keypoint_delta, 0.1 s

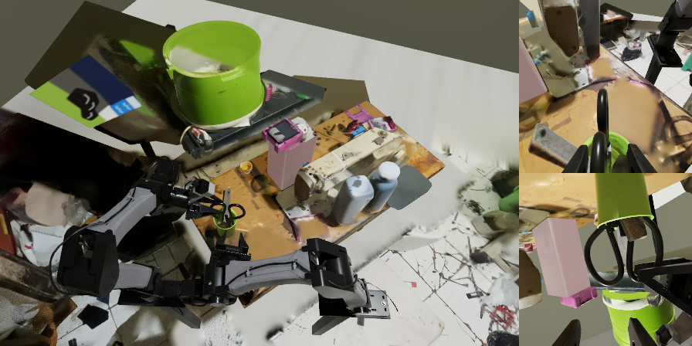R -76 803 319, 3 37 93, -97 -21 11, 40. L -127 818 420, 92 40 -4, -4 -1 -100, 34. Camera 993, 0 83 56, 100 0 0

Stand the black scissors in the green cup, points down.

R500500500496499501504501499 L469460495499496486504498494
